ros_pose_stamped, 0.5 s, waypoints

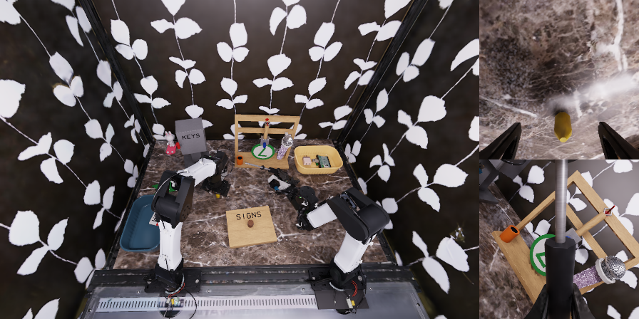R 391 -113 163, 91 42 5, 23 -60 77, 22. L 366 165 29, 5 0 -100, -35 -94 -1, 84. Camera -131 74 873, 64 -2 -77, -1 -100 1
right_pose: {position: {x: 0.3911, y: -0.1133, z: 0.1626}, orientation: {x: 0.546, y: 0.420, z: 0.708, w: 0.159}}
right_gripper: {position: 0.0218}
left_pose: {position: {x: 0.3657, y: 0.1651, z: 0.0289}, orientation: {x: -0.984, y: 0.176, z: -0.023, w: 0.003}}
left_gripper: {position: 0.0838}

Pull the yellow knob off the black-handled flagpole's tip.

right_gripper: {position: 0.0099}
left_pose: {position: {x: 0.3218, y: 0.2176, z: 0.1451}, orientation: {x: -0.943, y: 0.328, z: 0.045, w: -0.004}}
left_gripper: {position: 0.0877}
